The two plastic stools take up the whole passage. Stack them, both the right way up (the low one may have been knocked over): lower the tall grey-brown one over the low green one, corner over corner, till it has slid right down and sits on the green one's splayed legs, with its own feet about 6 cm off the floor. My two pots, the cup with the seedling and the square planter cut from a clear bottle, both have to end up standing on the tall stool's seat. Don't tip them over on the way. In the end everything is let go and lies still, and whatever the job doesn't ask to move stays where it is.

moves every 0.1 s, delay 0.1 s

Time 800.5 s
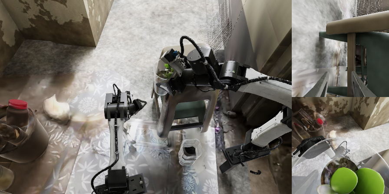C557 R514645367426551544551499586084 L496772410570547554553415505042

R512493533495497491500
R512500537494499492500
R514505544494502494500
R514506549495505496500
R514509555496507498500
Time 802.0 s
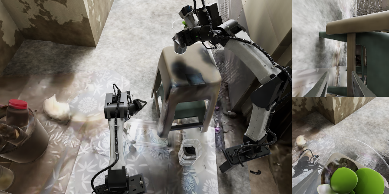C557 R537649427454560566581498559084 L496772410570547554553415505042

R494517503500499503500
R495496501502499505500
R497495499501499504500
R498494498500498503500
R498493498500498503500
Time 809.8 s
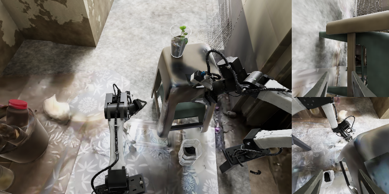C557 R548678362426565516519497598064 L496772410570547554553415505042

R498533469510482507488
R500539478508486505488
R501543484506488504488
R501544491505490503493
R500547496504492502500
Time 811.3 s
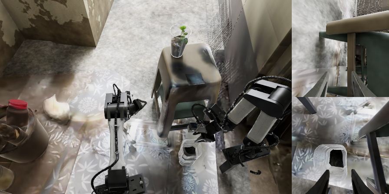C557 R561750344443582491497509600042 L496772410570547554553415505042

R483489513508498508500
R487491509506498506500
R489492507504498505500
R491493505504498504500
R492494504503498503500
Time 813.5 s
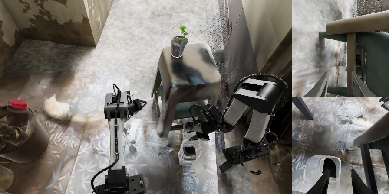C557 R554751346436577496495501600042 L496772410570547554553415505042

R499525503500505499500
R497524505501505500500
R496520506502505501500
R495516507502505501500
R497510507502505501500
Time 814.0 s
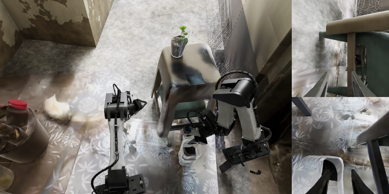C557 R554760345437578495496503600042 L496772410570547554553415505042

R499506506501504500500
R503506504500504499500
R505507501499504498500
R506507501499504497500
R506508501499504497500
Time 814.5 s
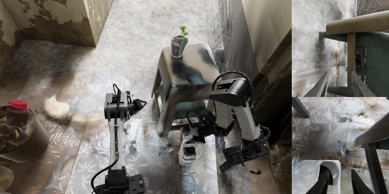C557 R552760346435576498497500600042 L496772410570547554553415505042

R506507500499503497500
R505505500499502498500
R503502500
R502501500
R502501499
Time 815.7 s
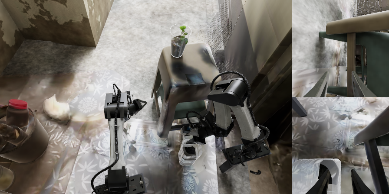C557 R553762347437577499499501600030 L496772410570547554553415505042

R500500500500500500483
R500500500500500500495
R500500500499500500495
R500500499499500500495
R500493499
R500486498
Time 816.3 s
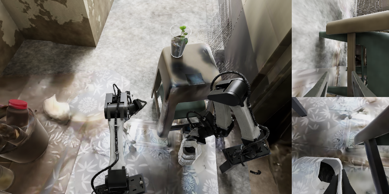C557 R553762346437577499499501600007 L496772410570547554553415505042

R500475499
R497464500
R494462500500499503495
R492466500499498504495
R492477500499498504495
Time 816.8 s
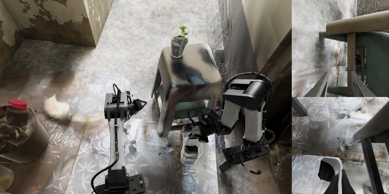C557 R555754347440580501501500600006 L496772410570547554553415505042

R494485498498498503495
R493490498498498503495
R490488500500498505495
R487485503501498507495
R485484505502498508495
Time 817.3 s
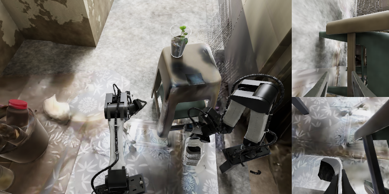C557 R557753345443582498501503600006 L496772410570547554553415505042

R485485505502498508495
R488488502501498507495
R490492501500498505495
R491493501500498505495
R492494501500499504495
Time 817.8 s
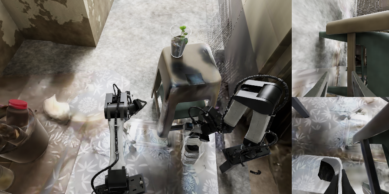C557 R555751346440580499501501600006 L496772410570547554553415505042

R494495502500499503495
R495496502
R497497502
R498499501
hold
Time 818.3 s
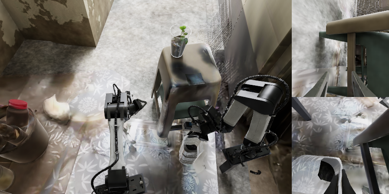C557 R553749346437578498499502600006 L496772410570547554553415505042

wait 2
R498494502501502500495
R495487503
R490474506501505501495
R486466507500507500495
R486459507499510498495
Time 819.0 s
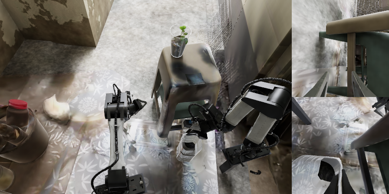C557 R550743348434575501500499600006 L496772410570547554553415505042

R488458509499512496495
R491457509498514495495
R493457511498515494495
R493453512499515494495
R492446514500516495495
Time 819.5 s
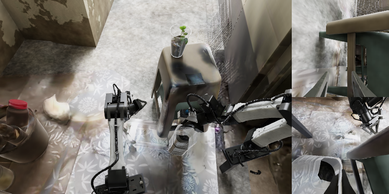C557 R541721350430571506507498600006 L496772410570547554553415505042

R491437515501517497495
R490429516503517498495
R493424516504517500495
R496421515504517500495
R503419513505517501495
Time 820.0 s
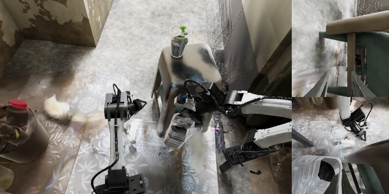C557 R535695352431571514518498598006 L496772410570547554553415505042

R508418511505516501495
R516418508506515502495
R522417506506514502495
R531419502507513503495
R538421499507512503495
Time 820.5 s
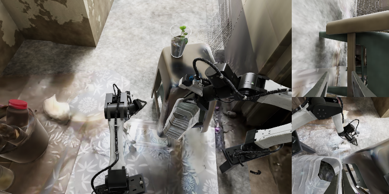C557 R536665351430568522527497596006 L496772410570547554553415505042

R544424500507512504495
R547425503507513504495
R547430511507516504495
R545435518507518504495
R542446529507523504495
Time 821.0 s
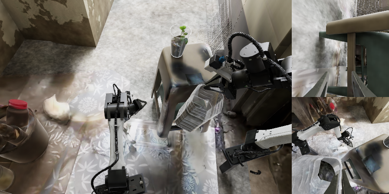C557 R550635347427563527532496595006 L496772410570547554553415505042

R535455537506525502495
R528467548505528501496
R525471556505530502496
R524476566506534503496
R523475572507537505496
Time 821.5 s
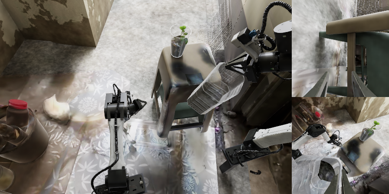C557 R564620357434559546555496584006 L496772410570547554553415505042

R522476579507539506496
R522476584508541507496
R522476582509540507496
R521475579511539507496
R519473569512534507496
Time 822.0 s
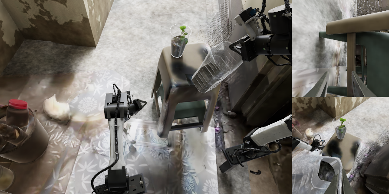C557 R573620379457562565583498556006 L496772410570547554553415505042

R517473561512531507496
R514482546507524504496
R512493535502519501496
R511500525499515499496
R512506518497512497496
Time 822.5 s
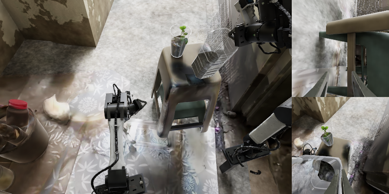C557 R575619393470563571592501538006 L496772410570547554553415505042

R512503515499511497496
R510498515503510498496
R508493516506509499496
R507490518507509500496
R507490518507509500496
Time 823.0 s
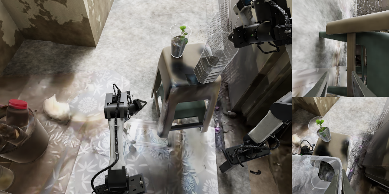C557 R576623392474569567593501536006 L496772410570547554553415505042

R507490518507509500496
R506490517507508500496
R506490517507507499496
R505490515507506499496
R504491510506505499496
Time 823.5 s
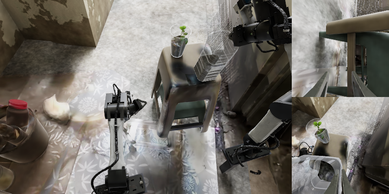C557 R577623395476568569595501532006 L496772410570547554553415505042

R503493505504503500496
R502496501
hold
hold
hold
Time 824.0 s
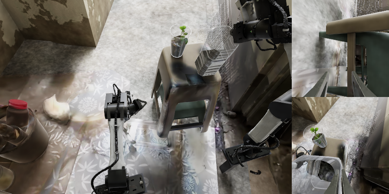C557 R578621397479565573596499528006 L496772410570547554553415505042

R499505499
R499510499
R499513499
R502510495
R503502494500499501496
R502503497
R500503501497499499496
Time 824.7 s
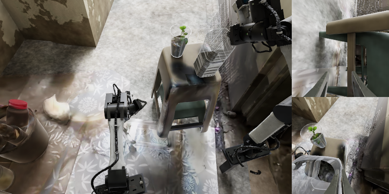C557 R577624399480565573596499528006 L496772410570547554553415505042

R499504504496499499496
R497505505495498498496
R497508504493498498496
R499511498493497497496
R500512493493497497496
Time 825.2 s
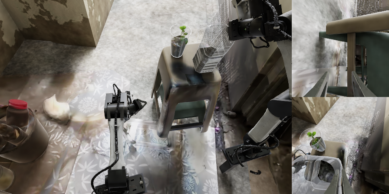C557 R577622403480564574597499526006 L496772410570547554553415505042

R501512490493497497536
R501511490493497498536
R501515490492497497523
R502530488487496493500
R503535487485497492500
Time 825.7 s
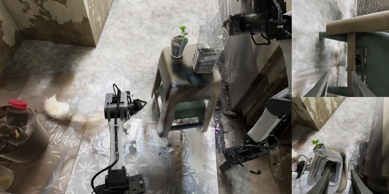C557 R576617405478558579597502526040 L496772410570547554553415505042

R504531487486497492500
R506524486489498493500
R507520487490498493500
R506518489492499494500
R506513491494499495500
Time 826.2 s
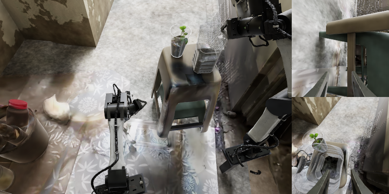C557 R575622403478564574596502527040 L496772410570547554553415505042

R505512492494499495500
R505511492494499495500
R505511492495499496500
R504510494495500496500
R503510496496500497500
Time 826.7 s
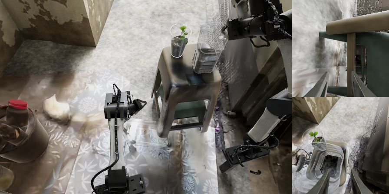C557 R576622402478564573596501528040 L496772410570547554553415505042

R502509497496500497500
R502504496499500498500
R503498495501500499500
R503488494506500500500
R501478495510500502500
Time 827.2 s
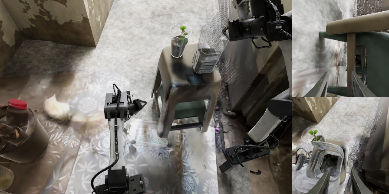C557 R577622401478565573596500528040 L496772410570547554553415505042

R501469495514501504500
R502460497518501506500
R504459494518502506500
R506460493517503506500
R510465486515502505500
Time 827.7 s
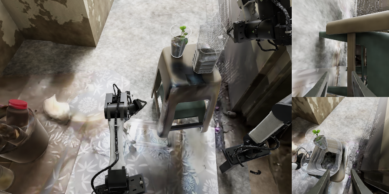C557 R579618396477561576595499530040 L496772410570547554553415505042

R514469480513501505500
R520474472511500505500
R523476467510500505500
R522480468508499505500
R518483472507498505500
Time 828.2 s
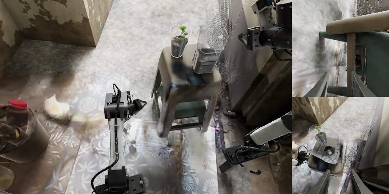C557 R586615384476558578595497532040 L496772410570547554553415505042

R511485483506498505500
R504487491506498505500
R497486499506498505500
R494485504507499505500
R494482506508500506500
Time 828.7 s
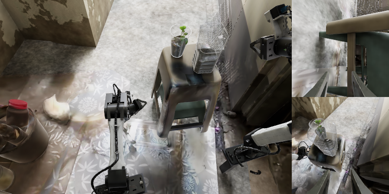C557 R592615375475559577594497533040 L496772410570547554553415505042

R494481507508500506500
R495481507509501506500
R495480507509500507500
R495480507509500507500
R495480507509500507500
R494483507507500506500
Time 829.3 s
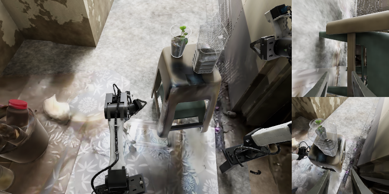C557 R592615375474557578594497533040 L496772410570547554553415505042

R495487506506500504500
R497491505504501503500
R498494504502501502500
R499498502
hold
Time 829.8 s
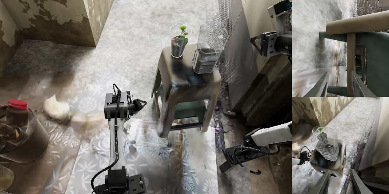C557 R591611377472552581594499533040 L496772410570547554553415505042

hold
hold
hold
hold
hold
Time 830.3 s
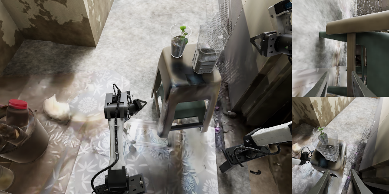C557 R591611377472551581594500533040 L496772410570547554553415505042

hold
R500502501
hold
hold
R502501499
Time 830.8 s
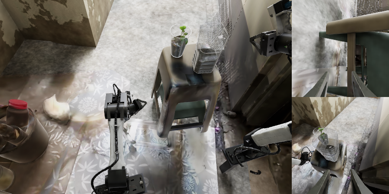C557 R590610377472551581594500533040 L496772410570547554553415505042

R502501499
R502501499
R501502499
R502502500
R502502500
R502502500
R501502500
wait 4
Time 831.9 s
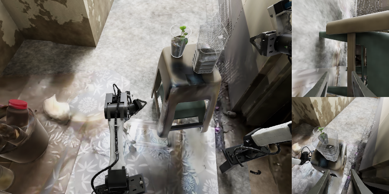C557 R590611377472552581594500533040 L496772410570547554553415505042

done
